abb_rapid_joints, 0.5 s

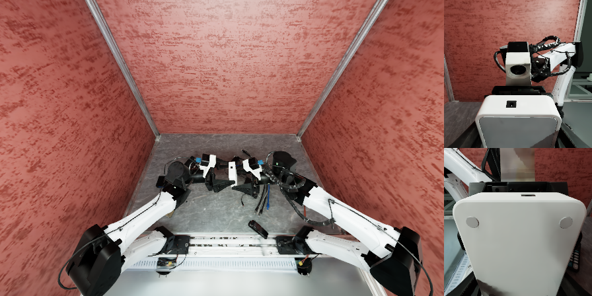R joints 37 67 49 2 -51 -11, 193 4 308, 1 98 -19, 100 -2 -2, 69. L joints -31 66 36 48 58 -16, 194 22 352, 0 -99 16, -100 1 2, 69. Camera -54 59 800, 64 -1 -77, 0 -100 1
T_ROB_R: MoveAbsJ [36.7,66.9,49.3,2.1,-51.3,-11.0], vmax, fine, tool0;
T_ROB_R: g_MoveTo 68.9;
T_ROB_L: MoveAbsJ [-30.9,66.4,36.1,48.0,57.6,-16.0], vmax, fine, tool0;
T_ROB_L: g_MoveTo 69.1;

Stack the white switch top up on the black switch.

T_ROB_R: MoveAbsJ [38.2,76.3,31.4,61.5,-49.8,14.4], vmax, fine, tool0;
T_ROB_R: g_MoveTo 53.5;
T_ROB_L: MoveAbsJ [-33.1,65.9,61.0,-14.4,54.9,16.1], vmax, fine, tool0;
T_ROB_L: g_MoveTo 53.5;
